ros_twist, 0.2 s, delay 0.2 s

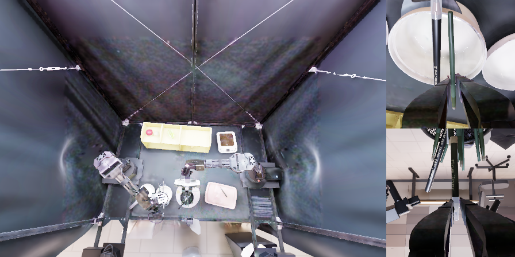R -177 27 198, -75 1 -66, 1 -100 -3, 4. L -154 212 89, 30 -6 -95, -23 96 -13, 5. Camera -216 3 1248, 44 -1 -90, 2 -100 2

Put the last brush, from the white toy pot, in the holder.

right_twist: {linear: {x: 0.028, y: 0.002, z: -0.101}, angular: {x: 0.02, y: 0.00, z: 0.01}}
right_gripper: {position: 0.000}
left_twist: {linear: {x: 0.000, y: -0.015, z: 0.033}, angular: {x: 0.02, y: 0.11, z: -0.05}}
left_gripper: {position: 0.000}
